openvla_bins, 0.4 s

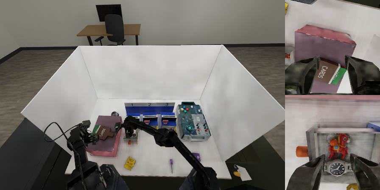R -103 327 1007, -4 70 71, 4 -71 70, 41. L -337 325 789, 2 63 78, -99 14 -8, 50. Camera 1010, -3 -69 -72

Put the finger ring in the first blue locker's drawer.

186 112 118 143 193 167 156 128 128 128 128 128 128 190
